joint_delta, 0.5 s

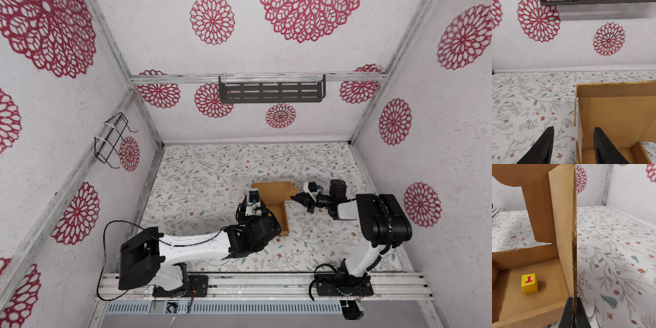R joints -2 102 32 36 -74 -32, 322 -153 103, 26 95 -16, 96 -26 1, 2. L joints -72 84 51 -2 -70 -32, 252 32 224, 98 2 -18, 1 -100 -5, 41. Camera -126 41 891, 63 1 -78, -1 -100 -2

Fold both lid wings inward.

R504499495513503506498 L539533503580534543489
